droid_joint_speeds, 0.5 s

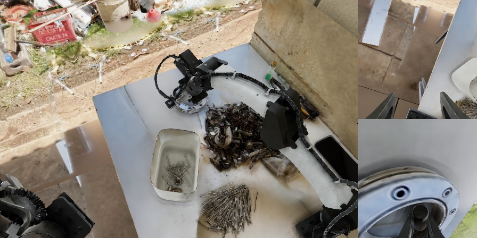R joints 19 157 147 -57 7 -85, 583 -54 18, 40 1 -92, 89 22 39, 18. L joints 34 76 97 -84 6 11, 237 372 309, 43 17 -89, 38 -93 0, 60. Camera 121 199 713, 46 -21 -86, -42 -91 0

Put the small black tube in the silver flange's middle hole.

[0.00, -0.12, -0.11, 0.03, -0.01, 0.03, 0.72, 0.00, 0.00, 0.00, 0.00, 0.00, 0.00, 0.36]
